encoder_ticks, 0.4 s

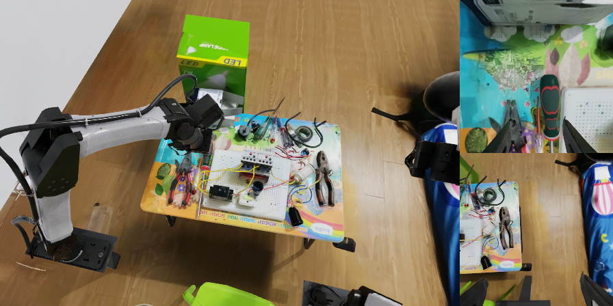R joints -12 77 100 -85 -5 -11, 274 -413 322, 49 0 -87, 1 -100 1, 92. L joints -41 116 88 -47 -11 -43, 353 106 71, 32 -2 -95, 5 -100 4, 52. Camera -46 -77 814, 47 10 -88, 21 -98 0
1907,2923,3181,1087,1989,1918,92,1579,3367,3044,1511,1927,1560,52

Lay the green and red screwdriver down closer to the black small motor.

1907,2923,3181,1087,1989,1918,92,1577,3374,3066,1515,1921,1546,51
